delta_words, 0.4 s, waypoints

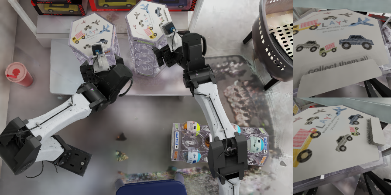R 64 1090 452, -47 55 69, 83 1 55, 95. L -153 1089 384, -19 55 82, 98 2 21, 95. Camera 1544, 0 97 23, 100 0 0

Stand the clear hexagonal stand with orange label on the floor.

R left 6 down 8 away 6 tipaway 0 L right 2 down 10 away 11 cw 2 tipright 1
